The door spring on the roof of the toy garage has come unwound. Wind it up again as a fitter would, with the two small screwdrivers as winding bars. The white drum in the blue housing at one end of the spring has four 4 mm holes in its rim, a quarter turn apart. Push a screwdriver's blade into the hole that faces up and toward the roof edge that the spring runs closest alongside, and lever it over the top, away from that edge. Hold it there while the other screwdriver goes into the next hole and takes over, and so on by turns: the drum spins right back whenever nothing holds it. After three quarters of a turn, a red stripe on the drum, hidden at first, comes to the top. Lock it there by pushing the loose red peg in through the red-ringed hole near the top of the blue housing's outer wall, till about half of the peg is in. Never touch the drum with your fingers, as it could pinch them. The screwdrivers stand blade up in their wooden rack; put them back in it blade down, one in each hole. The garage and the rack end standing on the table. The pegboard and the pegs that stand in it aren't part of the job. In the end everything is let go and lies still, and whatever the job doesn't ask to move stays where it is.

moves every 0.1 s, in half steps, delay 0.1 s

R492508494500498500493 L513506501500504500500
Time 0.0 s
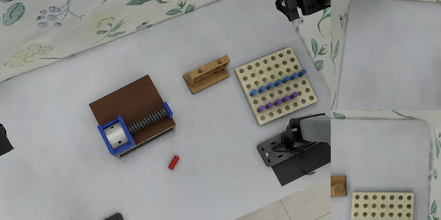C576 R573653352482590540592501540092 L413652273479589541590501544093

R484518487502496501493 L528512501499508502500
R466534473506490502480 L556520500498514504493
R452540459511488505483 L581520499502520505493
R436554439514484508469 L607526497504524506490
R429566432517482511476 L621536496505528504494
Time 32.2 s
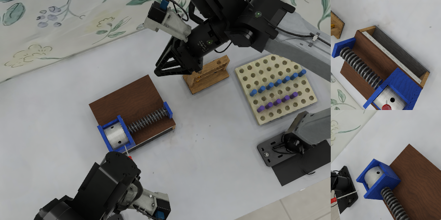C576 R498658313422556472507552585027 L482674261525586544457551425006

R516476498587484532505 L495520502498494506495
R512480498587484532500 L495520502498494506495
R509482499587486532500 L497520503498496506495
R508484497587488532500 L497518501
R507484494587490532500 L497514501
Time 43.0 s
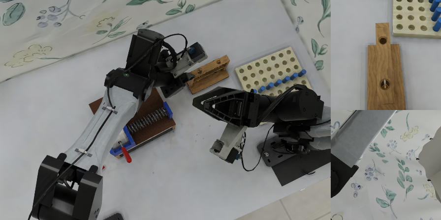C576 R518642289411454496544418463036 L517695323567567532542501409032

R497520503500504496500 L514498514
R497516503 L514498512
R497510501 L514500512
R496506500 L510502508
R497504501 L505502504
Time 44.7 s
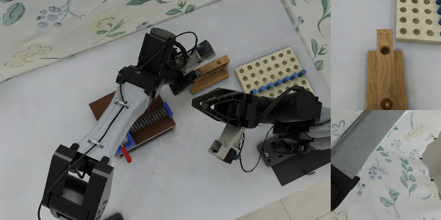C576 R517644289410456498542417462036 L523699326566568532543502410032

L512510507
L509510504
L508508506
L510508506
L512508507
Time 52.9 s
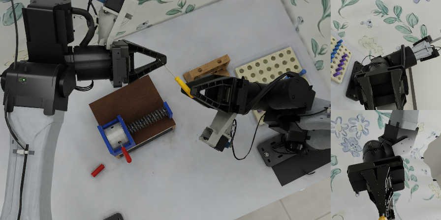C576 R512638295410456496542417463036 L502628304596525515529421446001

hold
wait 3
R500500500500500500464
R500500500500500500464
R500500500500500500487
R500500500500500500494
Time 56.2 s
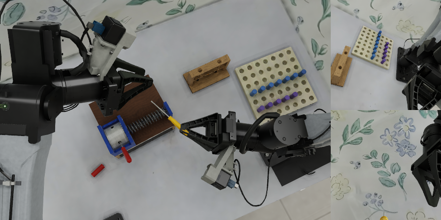C576 R509659279402485513518404521006 L493637296583549528549463421028

R486520460436520487494 L471588423551532575505
R493510471451520493494 L469588422548534576500
R492500484462520497494 L466588425548536576500
R493488497473516502494 L463586426548536576500
R493484501483512504494 L463584433548534576500
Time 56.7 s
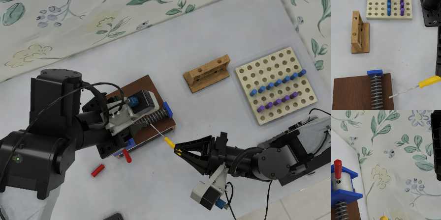C576 R507667271403503523509413548006 L489652281561572532537510407033

R494482500490506504494 L458580439547534574500
R493482495495504502494 L454580444548534572500
R492482492 L450578449546536571500
R492480492 L449576451543538570500
R493484495 L451570460536536565505
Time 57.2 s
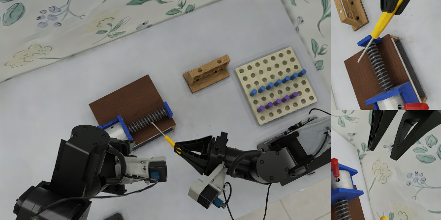C576 R507665272404503527512415552006 L482668267535581546495551414033

R497494497 L457564469531536561505
L469562487522528546500
L478560502515520537500
L488560512507512525500
L498560514502508516500
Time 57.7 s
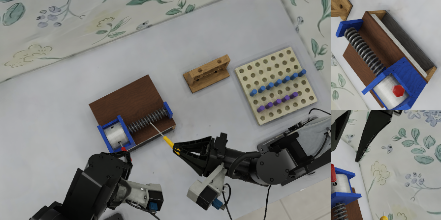C576 R506664272404503527512415552006 L478676265523581553468558425037

L501556513498504510500
L501554509497502507500
L499542502496502505500
L495532496496500505500
L494524493
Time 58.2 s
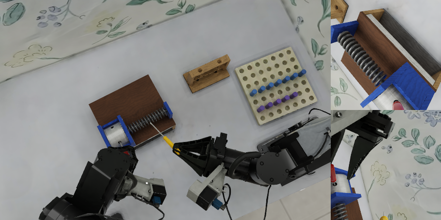C576 R506664271404503527512415552006 L479682269522581554463558428037

L494522493
L494522493
L494522493
L494514493
L497506497
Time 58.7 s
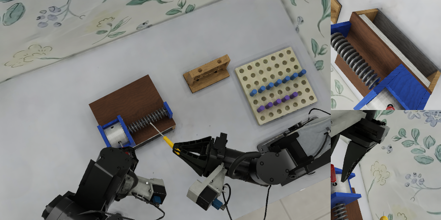C576 R506664271404503527512415552006 L478685268521583552462556426037

hold
hold
hold
hold
hold
L500500500500500500463
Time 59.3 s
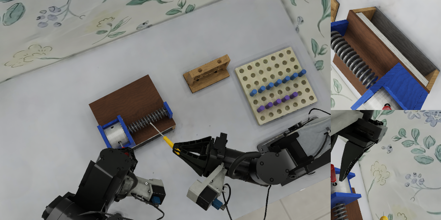C576 R506664271404503527512415552006 L478685268520582553462556427037

L500500500500500500463
L500500500500500500487
L500500500500500500495
L500500500500500500495
L500500500500500500495
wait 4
L499498502496500498495
L498494504493500497495
L498490506487500490495
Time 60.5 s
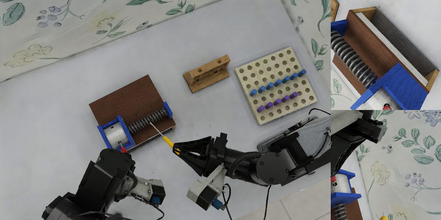C576 R506664271404503527512415552006 L478685268521583553463556426007

L497482507485498485495
L498478510483492478495
L499476513482488475495
L499476513484486472495
L496474514484482472495
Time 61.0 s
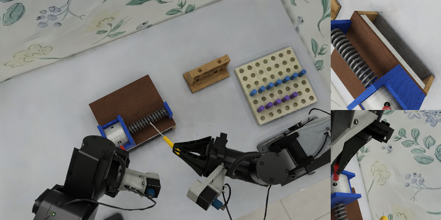C576 R506664271404503527512415552006 L477683269529585544474551418007

L496476516482480471495
L495476517482476471495
L495480517480474470495
L494482519479474472495
L494482519479474472495
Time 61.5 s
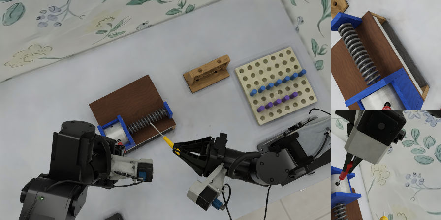C576 R506664271404503527512415552006 L476681272537584539492545411007

L493484521478472474495
L492484520478472474495
L492486520477472473495
L491486522476470475495
L491486522475470477495
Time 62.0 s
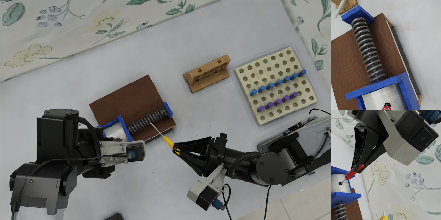C576 R506664271404503527512415552006 L475679275545582535513532406007

L491488522475470477495
L490488524474470479495
L490490524474470479495
L490490524473468480495
L488492523473468480495
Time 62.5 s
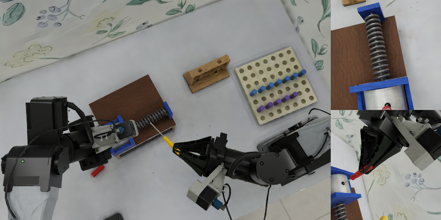C576 R506664271404503527512415552006 L473678279549582530535513407007

L488492523473468482495
L488494523473468482495
L487494525472468484495
L487496525470468483495
L487496525469468485495
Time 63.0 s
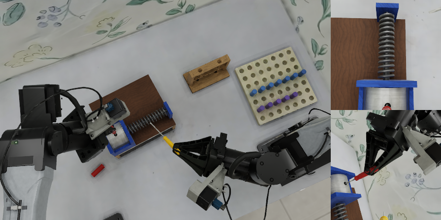C576 R506664271404503527512415552006 L471678282552582525551494414007

L487498525469468485495
L487498525470468488495
L488500523470468490495
L488500523470468490495
L488502523467468491495
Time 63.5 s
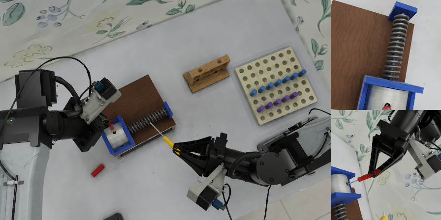C576 R506664271404503527512415552006 L469678286553583519565476428007

L488504523467468491495
L488506523466470493495
L487506521466470493495
R490504494496502498494 L487508521467470495495
R480508485492504494494 L489510521467470495495
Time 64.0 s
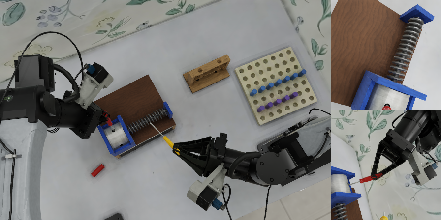C576 R506664271404503527512415552006 L468679290553584511574460446007

R459516472484510487494 L490510520469474496495
R445520464476516486494 L491510518471476497495
R457512473474516494494 L492508514479482498495
R458514476471520497494 L495506511483486499495
R452518474472524495494 L496506509484488498495
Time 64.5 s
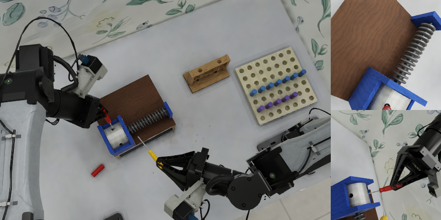C576 R497668264406516531505417556006 L467681292553585506579453461007

R444522468470526494494 L495506511484488498495
R464514483474520500494 L496506509487492499495
R470510490474522505494 L497504507490492498495
R472510490478522502494 L497504507490492498495
R468516484478522500494 L497504507490492498495
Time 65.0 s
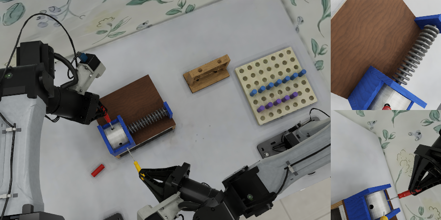C576 R488672258412526539506423564006 L466681293552585503581452467007

R480512492481516503494 L497504507490494498495
R485510505484514506494 L497504507490494498495
R488512514491512507494 L498504506492494499495
R489516517494510504494 L498504506492496499495
R488518519495508502494 L498504506492496499495
